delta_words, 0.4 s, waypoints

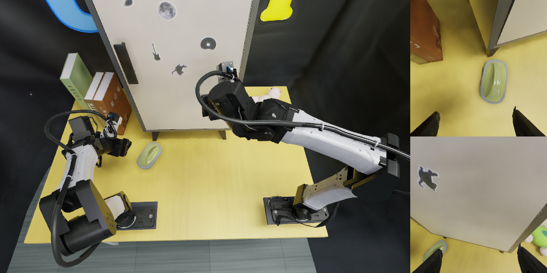R 37 500 440, -27 43 86, 96 6 27, 79. L -325 747 422, 17 78 60, 96 0 -27, 74. Camera 963, 0 86 51, 100 0 0

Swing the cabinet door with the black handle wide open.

R left 145 up 25 near 2 tipaway 19 ccw 2 tipleft 3 close 8 L right 11 down 76 near 3 tipaway 6 cw 10 tipright 3 close 6
